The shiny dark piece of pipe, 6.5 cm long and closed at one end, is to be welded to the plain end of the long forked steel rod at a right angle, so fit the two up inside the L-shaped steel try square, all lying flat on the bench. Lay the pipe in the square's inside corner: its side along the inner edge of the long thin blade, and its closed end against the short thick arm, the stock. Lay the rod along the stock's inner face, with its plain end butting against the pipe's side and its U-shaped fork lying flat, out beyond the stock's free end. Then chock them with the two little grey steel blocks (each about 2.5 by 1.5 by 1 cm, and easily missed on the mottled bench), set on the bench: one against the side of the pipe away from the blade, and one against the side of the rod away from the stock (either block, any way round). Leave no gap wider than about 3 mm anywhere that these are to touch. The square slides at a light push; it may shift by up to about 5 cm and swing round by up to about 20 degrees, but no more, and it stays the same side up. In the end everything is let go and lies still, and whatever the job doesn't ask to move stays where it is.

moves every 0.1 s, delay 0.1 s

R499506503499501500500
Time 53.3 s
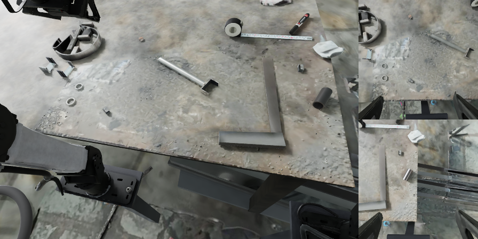C558 R603566322509587549598501481092 L437567359511588547597501476092

R498512505497503501500
R497524511495506501500
R495532516494508502500
R495533515493509502500
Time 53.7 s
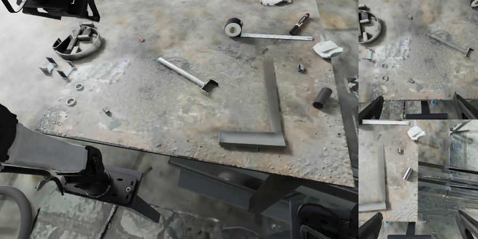C558 R602571324509588546598501480092 L437567359511588547597501476092

R496534515492511502491
R496534516493512502491
R495537517492512503500
R497527512494510502500
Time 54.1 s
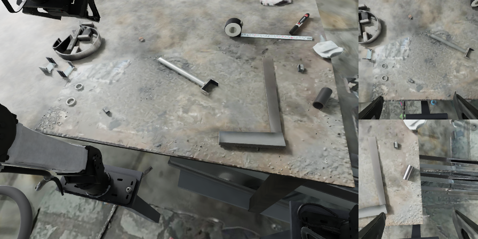C558 R600584330509593536596501472084 L437567359511588547597501476092

R497527513494510502492
R496529515495510502492
R494537518493511503500
R495528512494509502500
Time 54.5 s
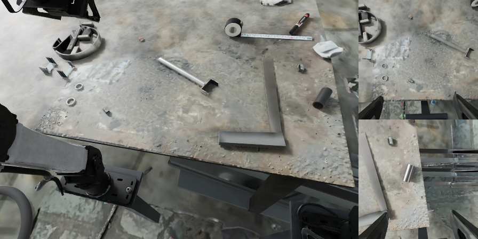C558 R598594334509595528593502464076 L437567359511588547597501476092

R496527512494510502491
R495529515495510502491
R494537518494511503495
R494529512494508503500
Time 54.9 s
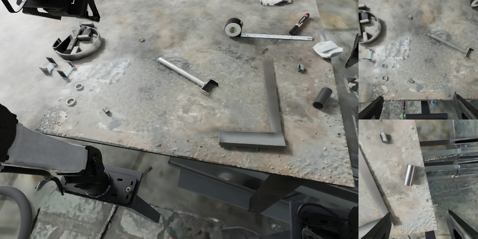C558 R597604339508598520590502456068 L437567359511588547597501476092

R494528512494509503491
R494530515495509503491
R493535519495510504500
R494526515496508503500
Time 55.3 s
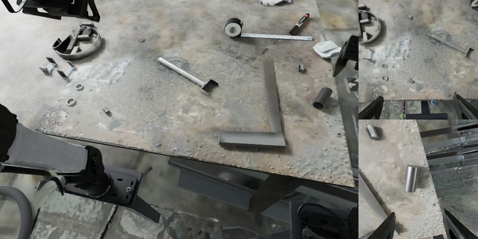C558 R596616342506599511586501449059 L437567359511588547597501476092

R494521512498507503500
R495517512500507503500
R495518511499506504500
R494518508498505504500
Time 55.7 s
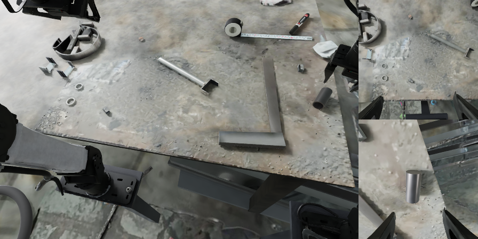C558 R595624344504600505582500443058 L437567359511588547597501476092

R495515507499504503500
R496511507500504503500
R496507506500503502500
R496508505
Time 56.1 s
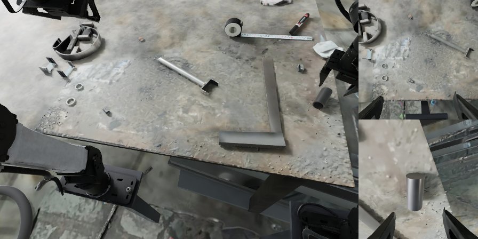C558 R595629345502600502580500440058 L437567359511588547597501476092

R497508505
R497510504
R497512502
R496511500
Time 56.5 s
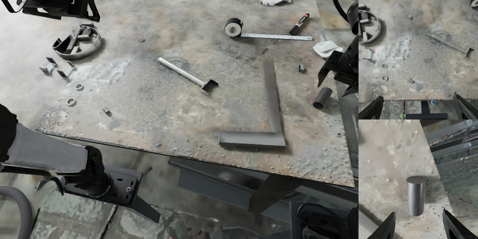C558 R595631346502600503580500439058 L437567359511588547597501476092

R496508501
R497505501
R497504502
R497504502
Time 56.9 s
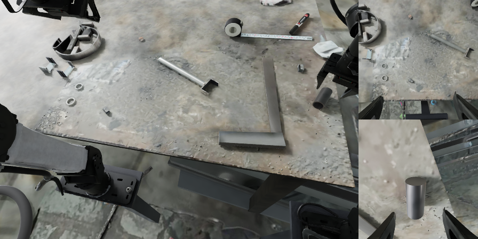C558 R595633346502600503580500439058 L437567359511588547597501476092

R497504502
R497503501
R497501501
R498501500
